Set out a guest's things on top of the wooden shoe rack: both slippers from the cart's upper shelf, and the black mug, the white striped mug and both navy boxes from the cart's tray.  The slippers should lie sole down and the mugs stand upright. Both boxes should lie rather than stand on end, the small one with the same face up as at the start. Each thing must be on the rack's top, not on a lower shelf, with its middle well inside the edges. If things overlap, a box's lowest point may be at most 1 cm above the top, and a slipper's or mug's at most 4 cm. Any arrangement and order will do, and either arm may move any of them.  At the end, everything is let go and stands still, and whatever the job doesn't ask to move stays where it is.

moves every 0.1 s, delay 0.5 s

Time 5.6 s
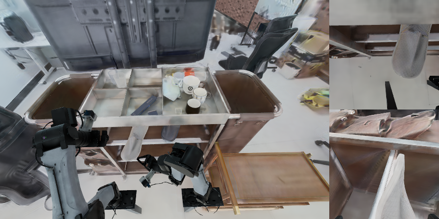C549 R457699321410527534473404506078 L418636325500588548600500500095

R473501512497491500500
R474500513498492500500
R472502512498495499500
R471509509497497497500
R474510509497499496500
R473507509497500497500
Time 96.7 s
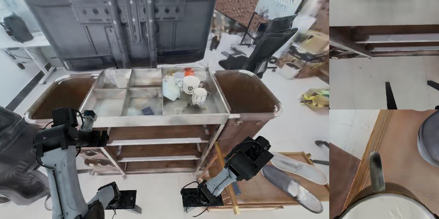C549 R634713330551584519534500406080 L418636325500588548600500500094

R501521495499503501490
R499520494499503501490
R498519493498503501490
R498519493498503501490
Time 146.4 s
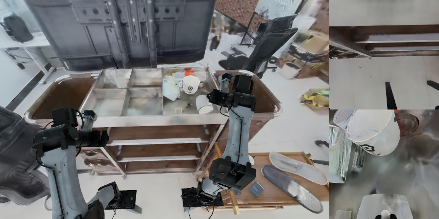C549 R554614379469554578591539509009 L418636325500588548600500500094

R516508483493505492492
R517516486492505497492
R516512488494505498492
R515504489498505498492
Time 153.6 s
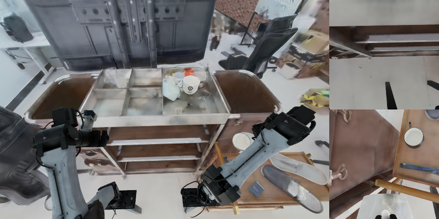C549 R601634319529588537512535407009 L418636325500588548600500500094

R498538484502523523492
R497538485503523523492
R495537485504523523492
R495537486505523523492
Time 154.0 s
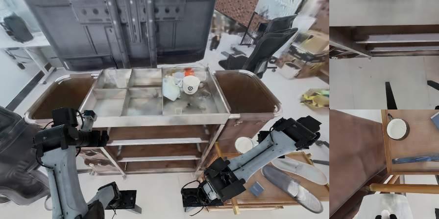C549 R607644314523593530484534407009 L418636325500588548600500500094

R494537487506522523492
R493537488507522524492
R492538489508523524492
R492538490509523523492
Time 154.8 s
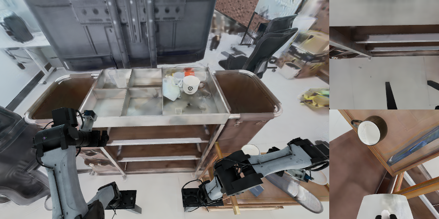C549 R615665304508594532435529430009 L418636325500588548600500500094

R491544495513523522492
R491544497514523521492
R487530501511517518492
R488530503512516517492
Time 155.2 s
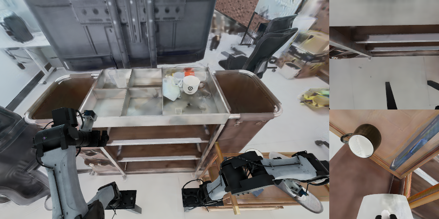C549 R619677300503592538417524449009 L418636325500588548600500500094

R488532504512516517492
R485533504513515518492
R483538504511514518492
R482536506510511516492
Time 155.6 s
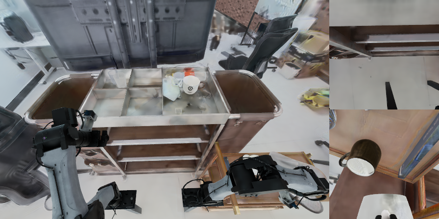C549 R623691296502589546406517471009 L418636325500588548600500500094

R482534507510509514492
R481530507510508514492
R480525507509506512492
R479519508508505511492
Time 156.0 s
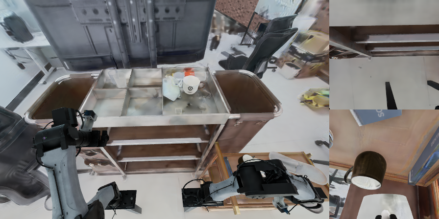C549 R625701295504586551402513486009 L418636325500588548600500500094

R477515509507503511492
R475513509507502512492
R474512508507502513492
R472511508507502513492
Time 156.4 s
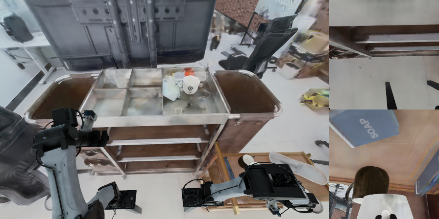C549 R626711294505584554401510494009 L418636325500588548600500500094

R471511508507502513492
R471511508506502513492
R472509509506501514492
R472506509506501514492
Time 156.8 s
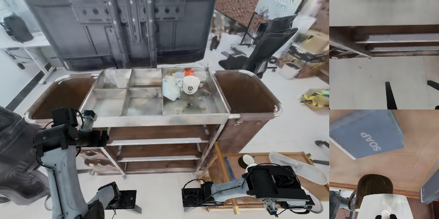C549 R628716294507583555401512495009 L418636325500588548600500500094

R472504509506501514492
R472502509506501513492
R472501509506501513492
R471501509506501513492
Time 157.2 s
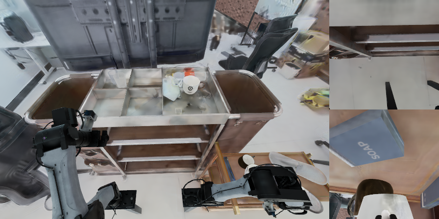C549 R627718294508583555401512496009 L418636325500588548600500500094

R472501508506500513492
R476501506505500512492
R482500504503500509492
R487499502502500506492
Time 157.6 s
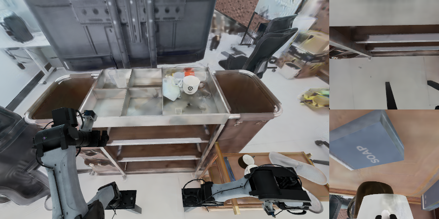C549 R627719294508583555401511497009 L418636325500588548600500500094

R492499501501500504492
R495499500
R498499499
hold
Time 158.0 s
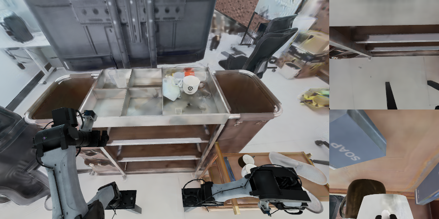C549 R622720296501581559400503497009 L418636325500588548600500500094

hold
hold
hold
hold
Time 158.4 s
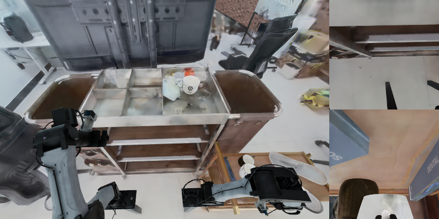C549 R620719297498580560400499498009 L418636325500588548600500500094

R502509499
R502517499
R502520499
R502521499
R503518499
R504515499
R503512499
R502511499
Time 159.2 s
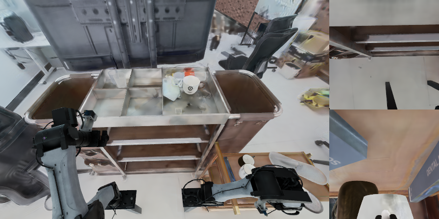C549 R620722296497580560400498498009 L418636325500588548600500500094

R502512499
R502512499
R501512499
R501511499
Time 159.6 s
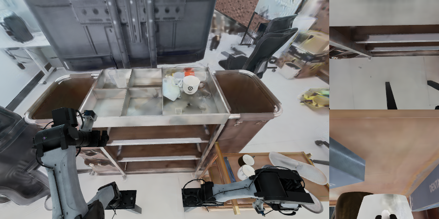C549 R620726296497580560400498498009 L418636325500588548600500500094

R501509499
R501507499
R500505500
R500505500
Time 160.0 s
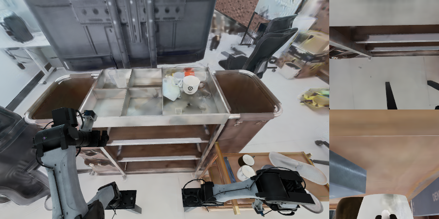C549 R620729296498580560400499498009 L418636325500588548600500500094

R500504500
R500504500
R500504500
R499503500
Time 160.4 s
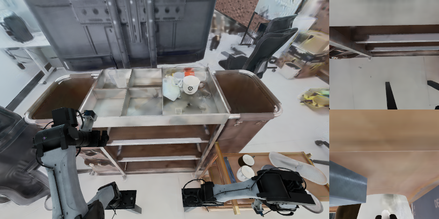C549 R621730296498580560400499498009 L418636325500588548600500500094

hold
hold
hold
R500502499
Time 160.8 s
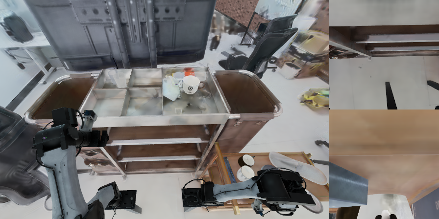C549 R621730296498580560400500498009 L418636325500588548600500500094

R500503499
R500503499499500500523
R500502499499500500523
R500502498498500500518
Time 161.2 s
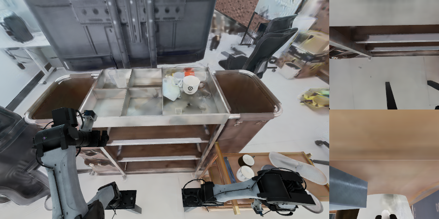C549 R621731296499580560400500498009 L418636325500588548600500500094

R499504497
R499504496497500501500
R499504496497500501500
R499494490497500501507
R499483485497500501507
R499464476498500501508
